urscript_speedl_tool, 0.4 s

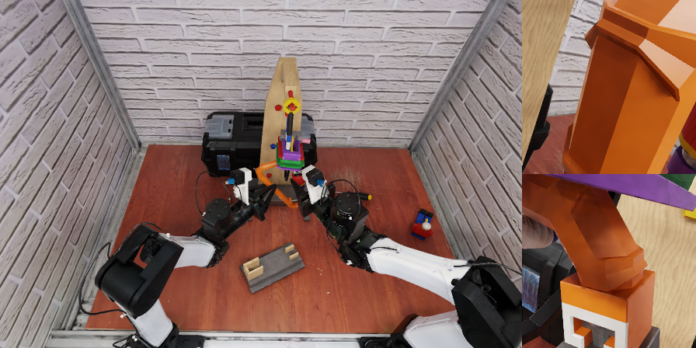R 113 625 487, -50 3 87, 85 -19 49, 36. L 35 662 488, 73 -12 68, 59 -39 -70, 16. Camera 887, 1 78 63, 100 -1 0

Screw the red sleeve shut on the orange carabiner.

speedl(in_tool([0.002, 0.002, -0.002, 0.64, 0.00, 0.03]), a=5) # right
rq_move(165) # right
speedl(in_tool([0.000, 0.005, 0.001, 0.01, 0.00, 0.00]), a=5) # left
rq_move(251) # left
